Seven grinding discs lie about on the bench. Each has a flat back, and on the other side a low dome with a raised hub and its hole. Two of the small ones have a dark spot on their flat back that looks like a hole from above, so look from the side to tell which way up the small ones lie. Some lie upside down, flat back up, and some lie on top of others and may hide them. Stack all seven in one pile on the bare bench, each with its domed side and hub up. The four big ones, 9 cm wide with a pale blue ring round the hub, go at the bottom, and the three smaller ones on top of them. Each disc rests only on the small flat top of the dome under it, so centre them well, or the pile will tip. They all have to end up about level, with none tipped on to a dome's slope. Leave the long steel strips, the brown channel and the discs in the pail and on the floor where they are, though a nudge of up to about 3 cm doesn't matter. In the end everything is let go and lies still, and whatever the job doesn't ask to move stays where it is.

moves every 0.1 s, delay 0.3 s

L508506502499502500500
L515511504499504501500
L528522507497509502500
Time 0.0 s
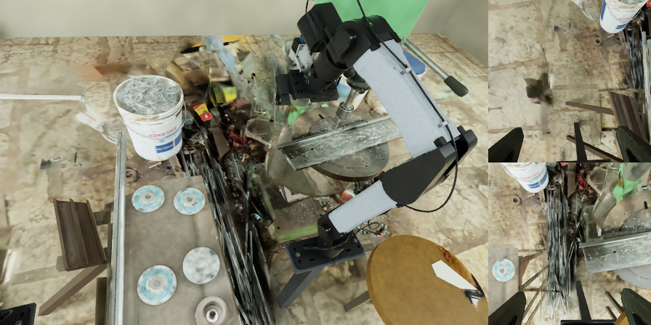C549 R548612394486589543596500530092 L360609340487587548597501526092

L537526508497512504500
L547532509495518505500
L552537510493522506500
L555541511491527507500
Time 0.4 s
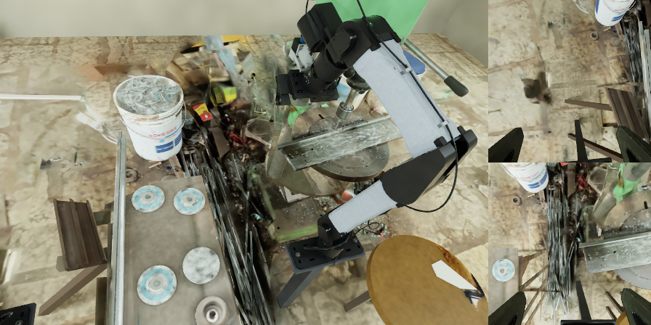C549 R548612394486589543596500530092 L369616343492589545599502514092

L555543512490531508500
L555546514489534509500
L555548515488537510500
L556547514488539510500
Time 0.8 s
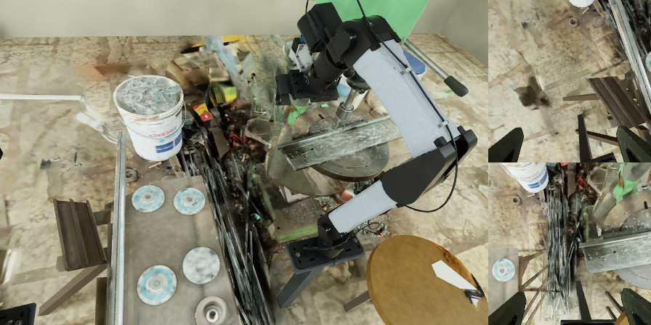C549 R548612394486589543596500530092 L389629347500592538598507482092

L556547514488541510500
L557546514489541510500
L558543517490541509500
L559537522493538506500
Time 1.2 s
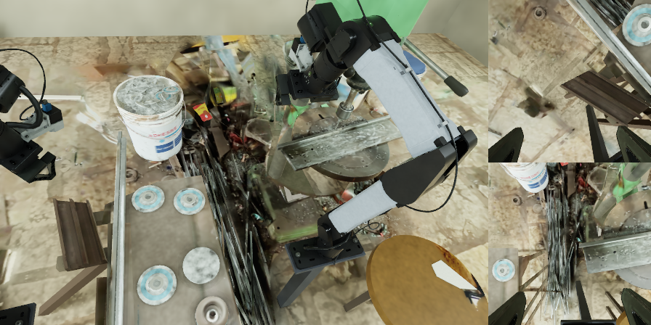C549 R548612394486589543596500530092 L409646352505598521581508442092

L560535524495536505500
L555534521496531503500
L550533519497527502500
L540528517498520501500
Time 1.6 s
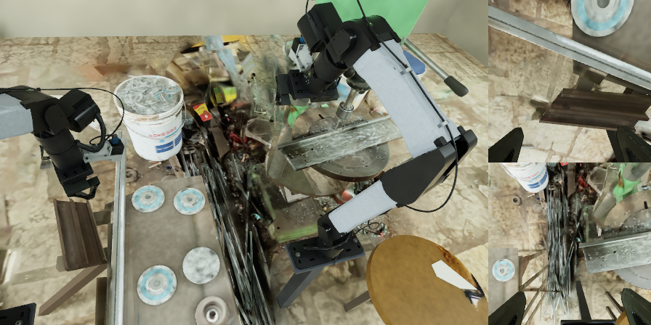C549 R548612394486589543596500530092 L428664356501600504551503414092

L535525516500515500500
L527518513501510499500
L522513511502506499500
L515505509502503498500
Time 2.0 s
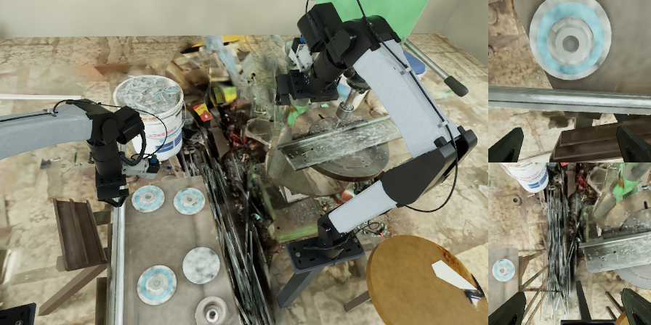C549 R548612394486589543596500530092 L442676360497600497529498404092

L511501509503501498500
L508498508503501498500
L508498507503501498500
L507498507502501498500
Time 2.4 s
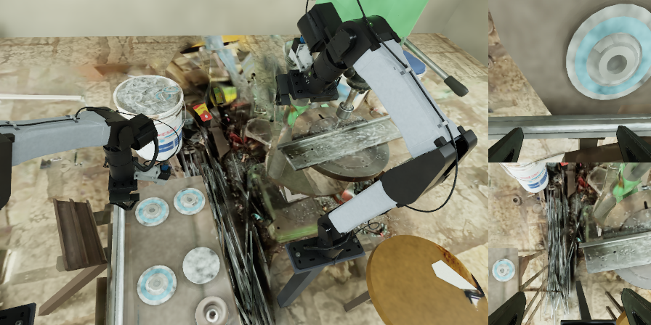C549 R548612394486589543596500530092 L445680361497600497525497403092

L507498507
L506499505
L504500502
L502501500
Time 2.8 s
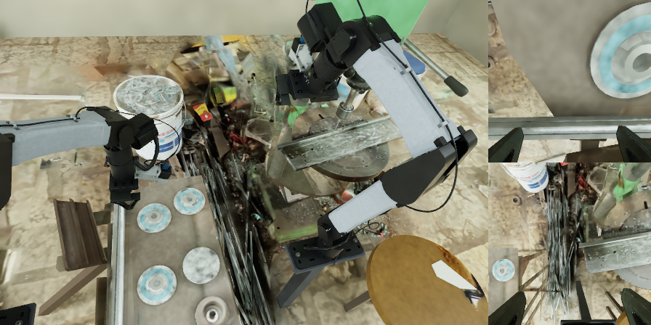C549 R548612394486589543596500530092 L446679363498600498525499403092

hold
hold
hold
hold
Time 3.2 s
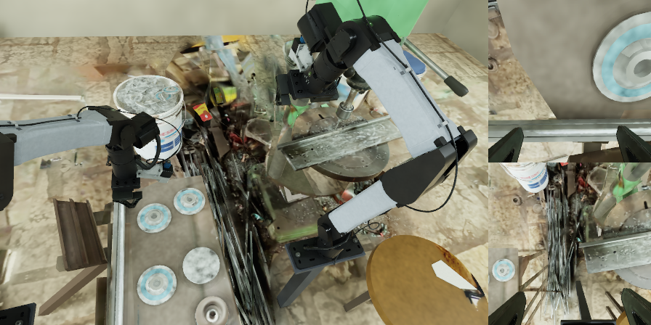C549 R548612394486589543596500530092 L447680363498600499524499403092

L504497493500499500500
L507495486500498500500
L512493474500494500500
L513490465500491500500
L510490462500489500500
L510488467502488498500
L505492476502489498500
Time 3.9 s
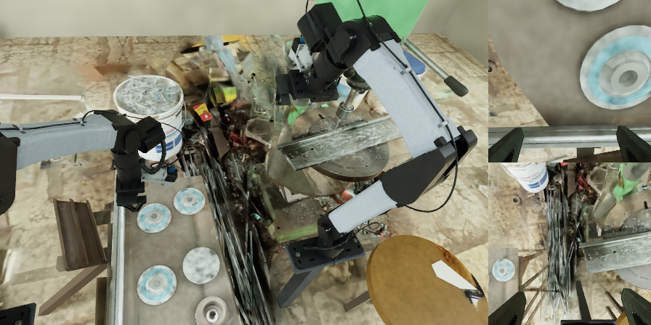C549 R548612394486589543596500530092 L451681357497600497524498403092

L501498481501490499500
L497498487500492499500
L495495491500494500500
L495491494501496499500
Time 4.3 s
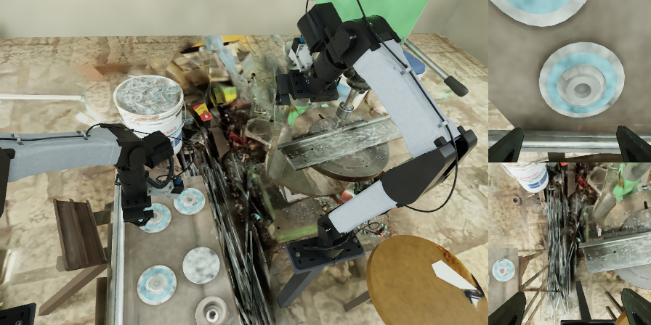C549 R548612394486589543596500530092 L456681349498600499530500405092

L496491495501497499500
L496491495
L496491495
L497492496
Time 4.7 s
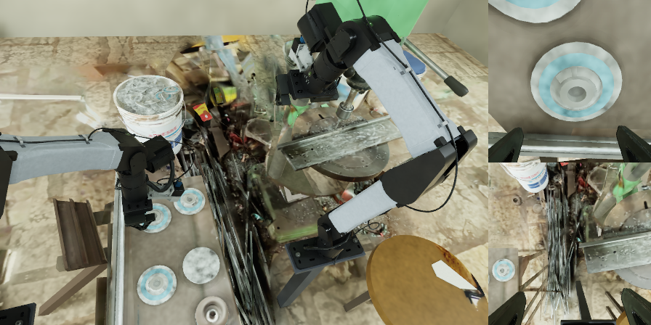C549 R548612394486589543596500530092 L456682348497600498533499406092

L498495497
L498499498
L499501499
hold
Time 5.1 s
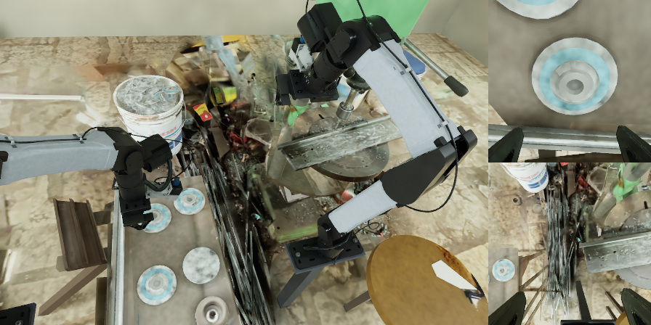C549 R548612394486589543596500530092 L455679348498600500535500406092

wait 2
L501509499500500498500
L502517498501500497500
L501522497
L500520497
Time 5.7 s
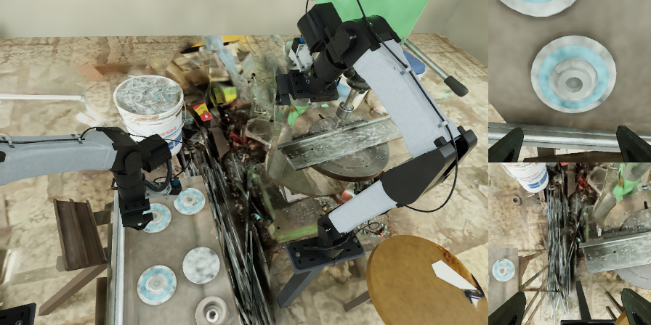C549 R548612394486589543596500530092 L455680348499600500535500406092

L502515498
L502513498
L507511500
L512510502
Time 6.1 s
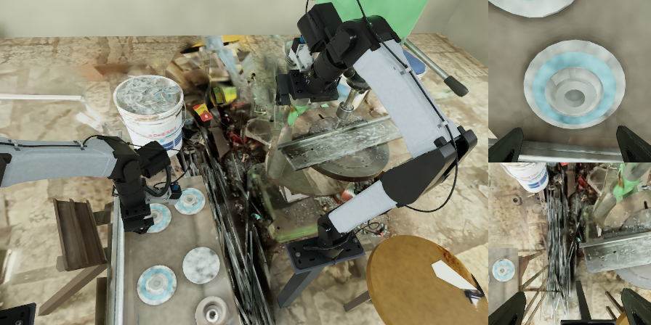C549 R548612394486589543596500530092 L455685347501600502535501406092

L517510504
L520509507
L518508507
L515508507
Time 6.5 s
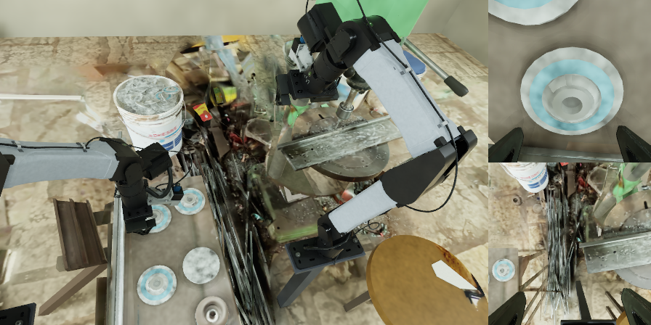C549 R548612394486589543596500530092 L458686348502600502535502406092

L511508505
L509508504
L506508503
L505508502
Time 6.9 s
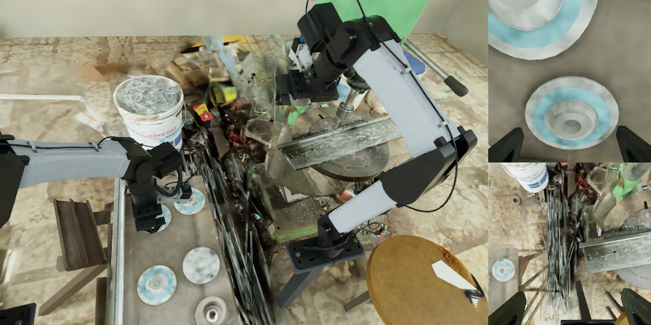C549 R548612394486589543596500530092 L463686350502600503535502406092

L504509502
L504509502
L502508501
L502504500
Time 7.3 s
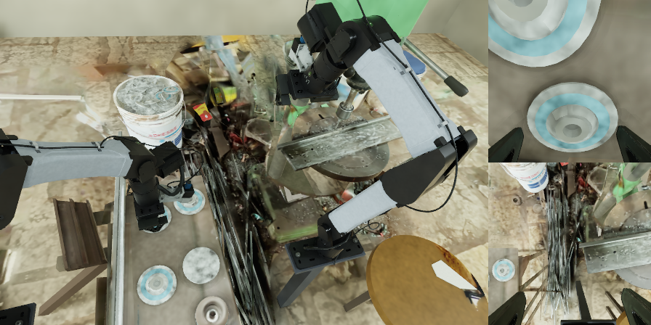C549 R548612394486589543596500530092 L463686350502600502535501406092

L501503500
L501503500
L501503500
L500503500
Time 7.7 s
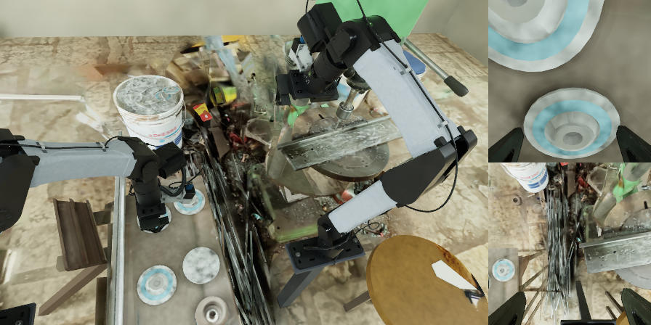C549 R548612394486589543596500530092 L464687350501600501535500406092

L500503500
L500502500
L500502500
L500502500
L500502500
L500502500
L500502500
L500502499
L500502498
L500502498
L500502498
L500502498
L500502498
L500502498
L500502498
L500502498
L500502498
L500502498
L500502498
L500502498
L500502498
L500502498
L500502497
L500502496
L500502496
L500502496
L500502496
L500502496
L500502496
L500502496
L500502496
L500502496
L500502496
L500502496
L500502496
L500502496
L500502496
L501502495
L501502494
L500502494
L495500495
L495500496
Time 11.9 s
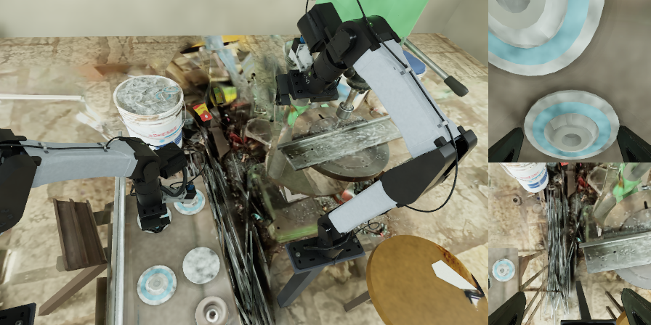C549 R548612394486589543596500530092 L466688350502600502535501406092

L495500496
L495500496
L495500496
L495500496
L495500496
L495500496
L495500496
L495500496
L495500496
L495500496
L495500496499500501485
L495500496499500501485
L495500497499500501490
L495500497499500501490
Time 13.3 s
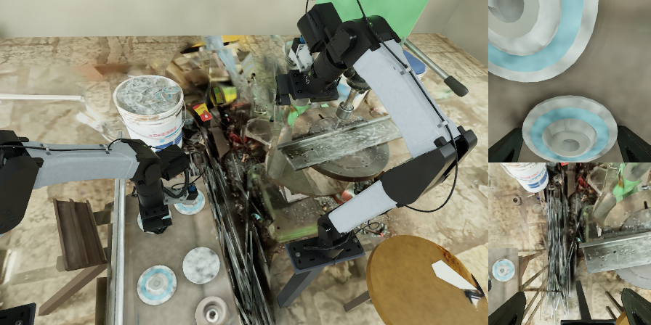C549 R548612394486589543596500530092 L466688349502600501535500406089

R494507497499498499500 L495494497499500501490
R488515493499495498500 L495487497
R477527487498490497500 L496477492
R471533483498486496500 L498466488500502500490
R465541478496479493500 L502459471501506499490
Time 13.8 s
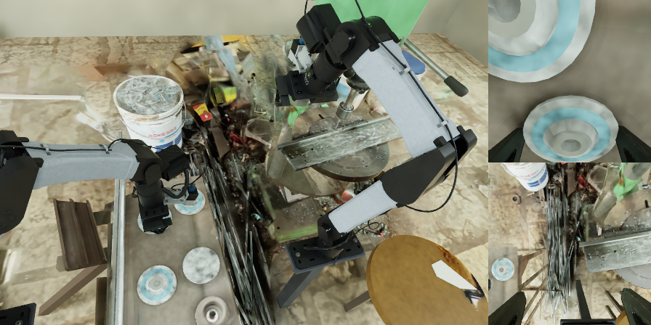C549 R546615393487590541595499532092 L466688349502600501535500406089

R460546475494473491500 L508454460504509496490
R457551474493467489500 L510454447505512494490
R454556474491462487500 L509459440504514494490
R453559472489459487500 L506469443504512495490
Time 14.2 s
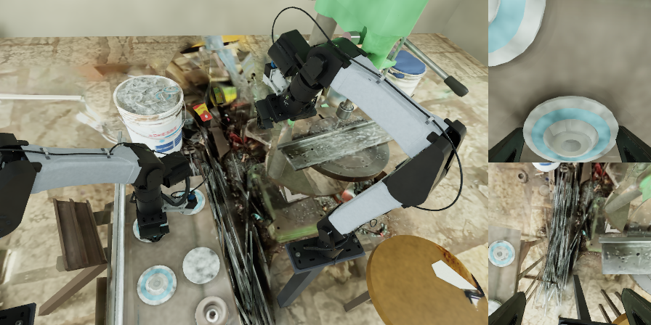C549 R535629386485593533586496551092 L466685338496600497530498405089

R453558470489458487500 L506477448503510496490
R453557470489458488500 L506484461503507495490
R453557470489459489500 L506488470503504495490
R457553472490465491500 L504490481503502495490
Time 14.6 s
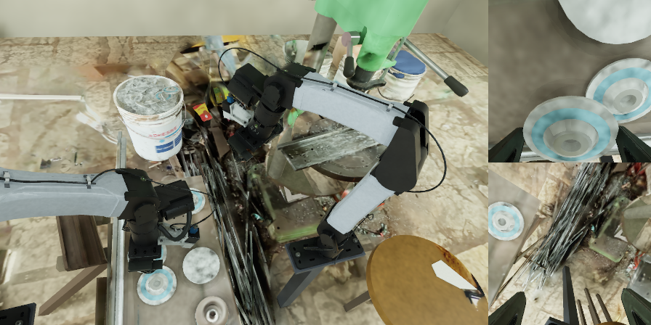C549 R520648378490598517558492581092 L468679315496600498513498401089

R459547474491470493500 L504490489503500494490
R462535480494477497500 L504486498503499494490
R463527485496482500500 L504481504503498494490
R470517490498488502500 L505479507503499493490
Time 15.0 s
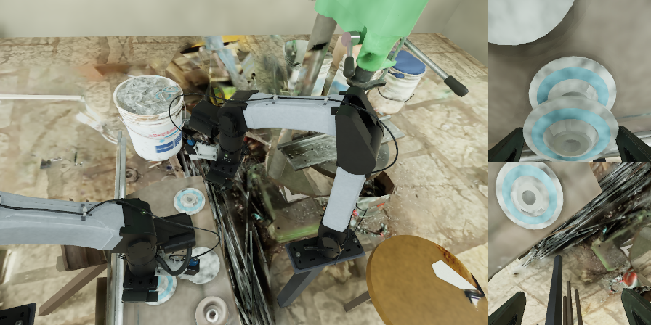C549 R508669368503600503523497597092 L469683305495600498507498400089

R474512492499493503500 L505479507503499493490
R481505495499496504500 L505479507503499494490
R484500498499498504500 L504479507503499494490
R487497499499498504500 L504482507503500495490
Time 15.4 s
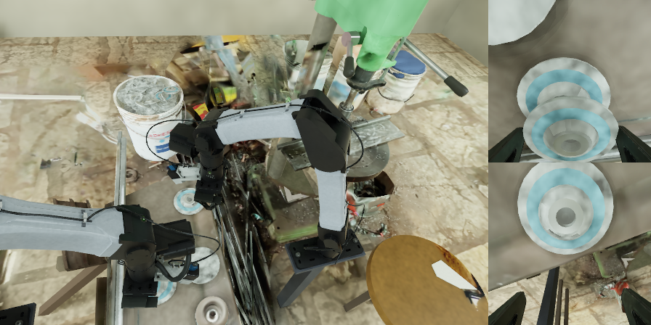C549 R501678364506600500509499600092 L469683304495600498508498400089

R487497499500498504500 L502488505502500497490
R488497500500499503500 L501495503
R488497500500499503500 L500498503
R491498499 L501498503
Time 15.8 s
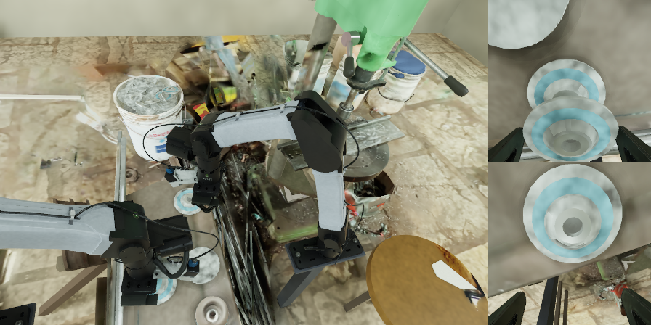C549 R500679364505600500508500600092 L471679304501600500508500400089

R495499498 L502498503
R497500499 L502498503
R498500500 L502498503
L502499502
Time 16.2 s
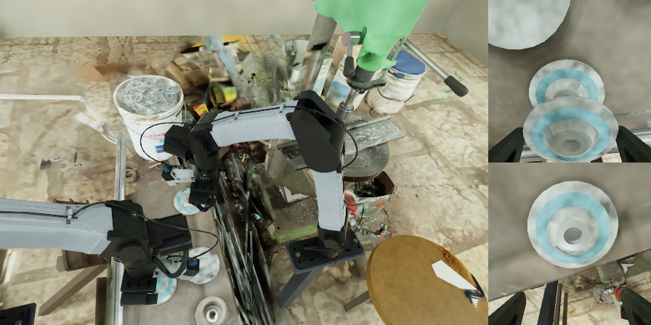C549 R498678364503600500507500600092 L471679304501600500508500400089

L501499502
hold
hold
hold
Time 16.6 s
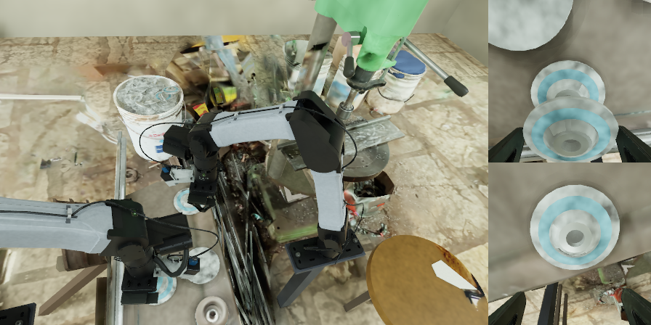C549 R498678364503600500507500600092 L471678305501600500508500400089

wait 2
R495507501500500502500 L506503501
R490515503500500504500 L511505502
R495519501 L512510502
R504521498 L510518500
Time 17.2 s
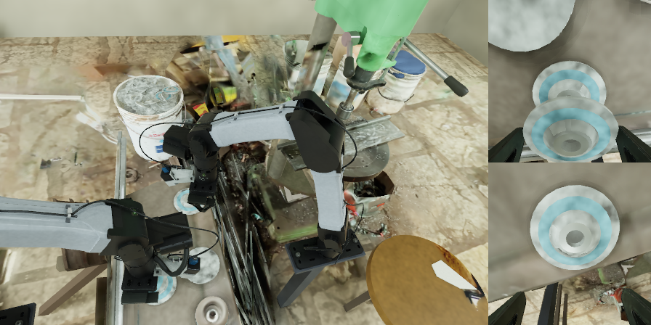C549 R496678364501600500507500600092 L471678305501600501508501400089

R510520496498500497500 L505523499
R512520496498500496500 L505524498
R512516496498500496500 L503521498
R511514496499500496500 L500521497
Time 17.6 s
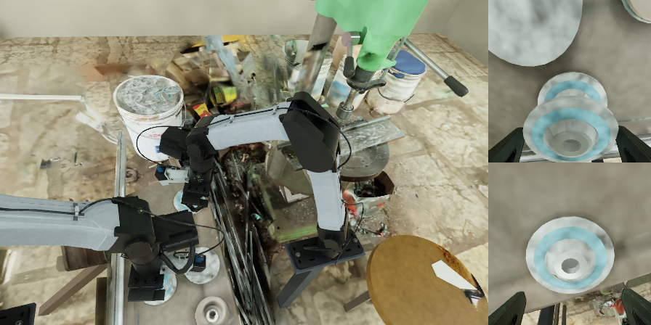C549 R492683365495600501507499600092 L475679306502600501508501400089

R504510497499500497500 L497519496
R498509497499500496500 L495517495499500503490
R492507498499500497500 L494517495499500503490
R487502500 L493517494499500504490
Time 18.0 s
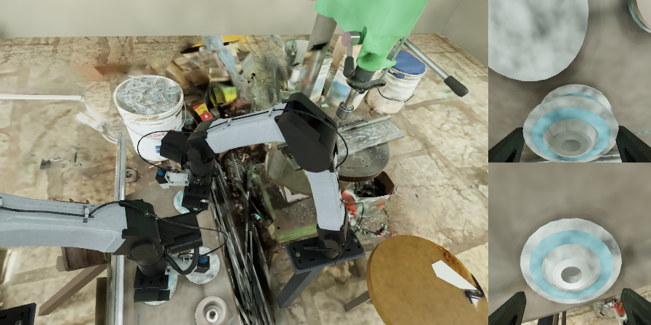C549 R492685365496600501506499600092 L477681307504600502508501400089

R489500501 L491517494498500505490
R492501500 L491517494498500505490
R497501499499502497500 L492515494498500504490
R499501498499502497500 L495510496
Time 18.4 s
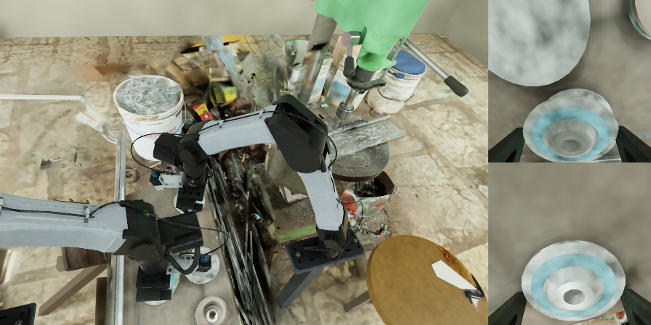C549 R487687365496600501505499600092 L477682307505600502508502400089

R501501499499502498500 L498504498
R503501499
R505501499499502498500
R505501499499502498500
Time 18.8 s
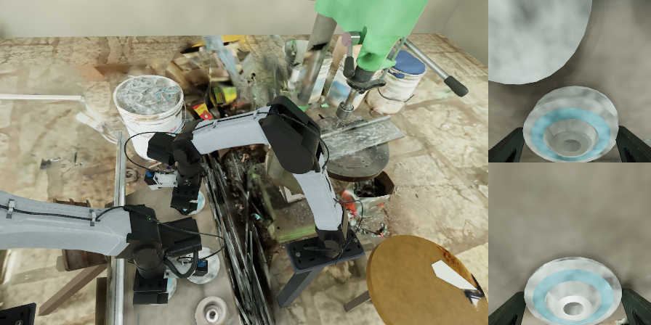C549 R485687365497600501504499600092 L475685307501600501508501400089

R505501498499502498500
R504501499
R503501499
R502501499
R502501500
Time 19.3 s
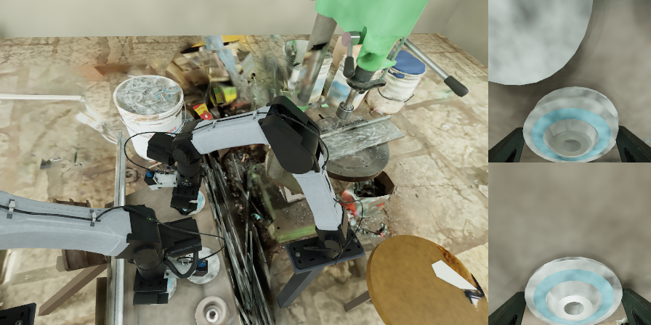C549 R485687365497600500505500600092 L475685307501600501508501400089

hold
hold
hold
hold
